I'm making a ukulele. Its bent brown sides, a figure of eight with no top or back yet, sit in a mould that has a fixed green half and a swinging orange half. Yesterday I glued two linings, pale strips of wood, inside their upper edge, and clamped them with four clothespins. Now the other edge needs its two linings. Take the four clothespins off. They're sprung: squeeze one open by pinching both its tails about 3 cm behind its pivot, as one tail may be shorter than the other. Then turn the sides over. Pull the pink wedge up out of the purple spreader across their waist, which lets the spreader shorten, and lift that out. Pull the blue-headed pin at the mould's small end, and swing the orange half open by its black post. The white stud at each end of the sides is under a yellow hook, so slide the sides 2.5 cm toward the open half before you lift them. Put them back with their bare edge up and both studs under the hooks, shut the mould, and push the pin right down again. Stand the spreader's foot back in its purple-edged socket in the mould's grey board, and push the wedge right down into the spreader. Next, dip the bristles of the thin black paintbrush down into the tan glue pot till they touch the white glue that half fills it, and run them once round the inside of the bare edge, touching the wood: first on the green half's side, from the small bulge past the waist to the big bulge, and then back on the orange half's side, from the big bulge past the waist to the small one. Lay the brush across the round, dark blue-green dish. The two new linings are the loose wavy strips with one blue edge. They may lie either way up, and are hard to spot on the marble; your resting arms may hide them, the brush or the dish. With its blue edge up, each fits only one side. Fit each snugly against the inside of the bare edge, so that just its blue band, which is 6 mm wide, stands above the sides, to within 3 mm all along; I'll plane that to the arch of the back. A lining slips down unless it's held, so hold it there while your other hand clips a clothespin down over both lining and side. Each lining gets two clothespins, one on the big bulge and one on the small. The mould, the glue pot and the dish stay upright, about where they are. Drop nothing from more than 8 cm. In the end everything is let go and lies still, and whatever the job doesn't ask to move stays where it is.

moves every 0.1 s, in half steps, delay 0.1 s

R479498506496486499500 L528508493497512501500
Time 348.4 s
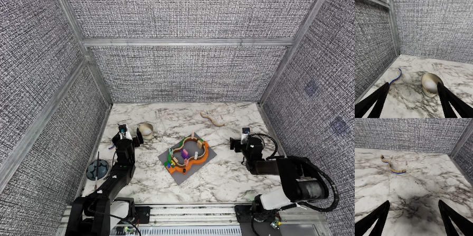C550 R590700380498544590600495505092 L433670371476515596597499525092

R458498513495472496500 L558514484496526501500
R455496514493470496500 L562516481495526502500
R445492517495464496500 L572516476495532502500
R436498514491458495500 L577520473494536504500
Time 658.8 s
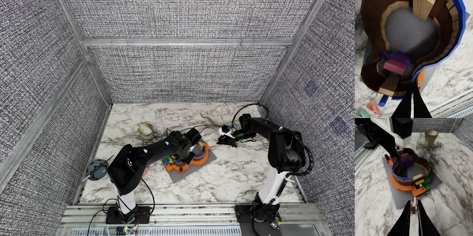C550 R555693367416554497496500600012 L508698345511598516580500441003

L502502501499498502498
L503502499
hold
hold
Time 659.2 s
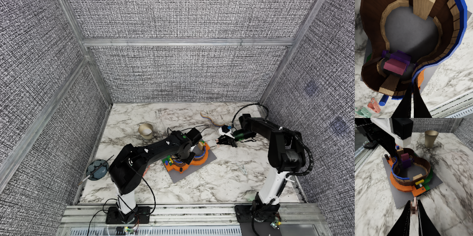C550 R555693367416554497496500600012 L508698345510598516580501441003

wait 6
L500502500
L498500499
L496500499
L496500499
L496500499
L494500498
L492500497501498498498
L493500496
L491500495
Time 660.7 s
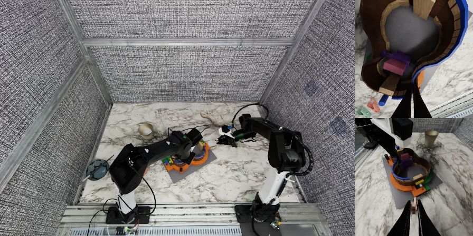C550 R555693367416554497496500600012 L508698345510598516581501441003

L491498495
L493496496
L491496495
L491496495
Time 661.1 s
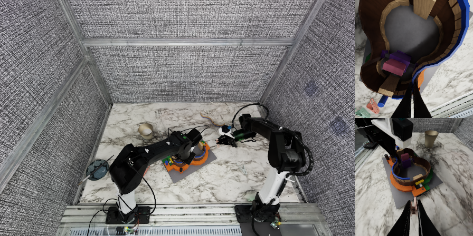C550 R555693367416554497496500600012 L508699345510598516581501441003

L493496496
L493494496497500501498
L493494496
L493494496
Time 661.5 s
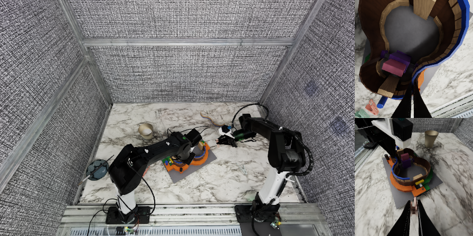C550 R555693367416554497496500600012 L508699345511598517581501442003

L493494496497502503498
L493496496
L495496496496502505498
L495496496496502505498
L495496496496502505498
L495502496496500505498
L497504497496500505498
L497508497496500505498
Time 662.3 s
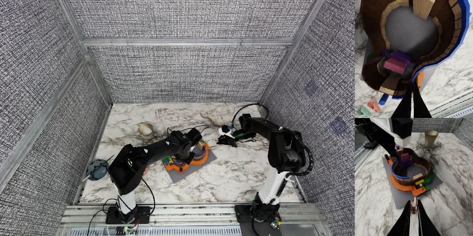C550 R555693367416554497496500600012 L508698345510598516581501441003

L497508497496500505498
L497508497
L497508497498500506498
L497508497
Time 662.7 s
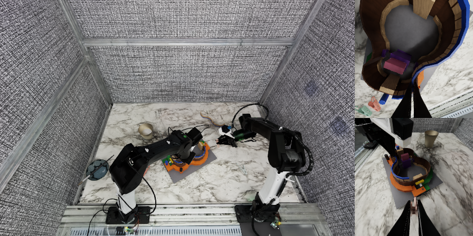C550 R555693367416554497496500600012 L508698345509598515581501441003

L497508497498502506498
L497508497
L499506497
L497506497
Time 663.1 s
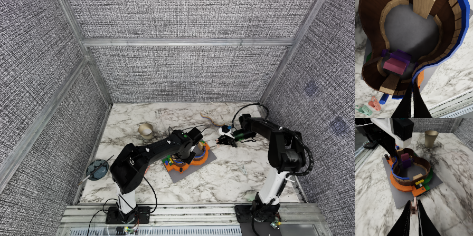C550 R555693367416554497496500600012 L508698345509599514581502441003

L499506497
L499506497
L500506500499500504498
L500506500
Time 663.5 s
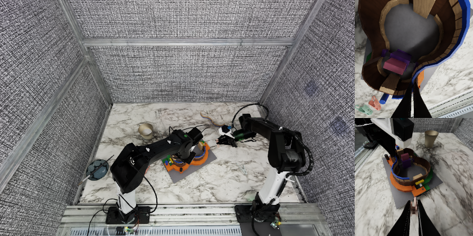C550 R555693367416554497496500600012 L508698345508599514581502441003

L500506500499498504498
L502506501
L502504501
L504504501
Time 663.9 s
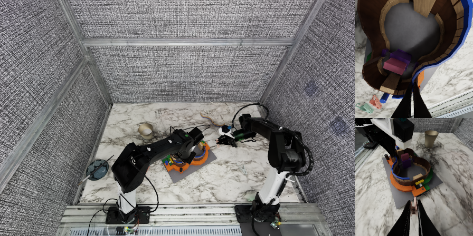C550 R555693367416554497496500600012 L508698345506599514581503441003

L504504501
L504504501
L504504501
L504504501
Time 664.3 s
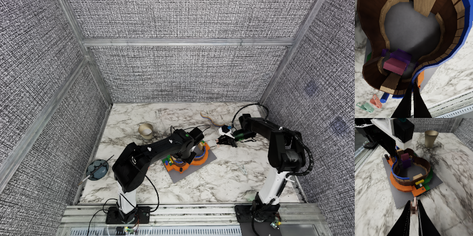C550 R555693367416554496496500600012 L508698345505599514581504441003

L504504501
L504504501
L504504499
L504504499
L504504501
L504504501
L504504501
L504504499
L504504499
L504504499
L502504501
L502502501
hold
L503502499499498496498
L501502498
hold
L501500496
hold
L499498497
hold
L499498497500498494498
L497498497500498494498
L497496497500498494498
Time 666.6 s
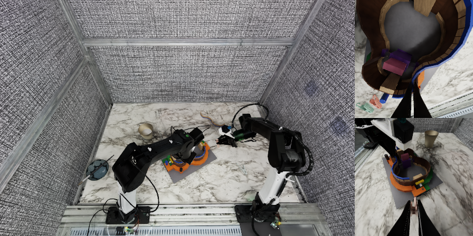C550 R555693367416554496496500600012 L508698345506599514581504441003

L497496497500498494498
L495494496500498494498
L494494498500496494498
L492494497498496493498
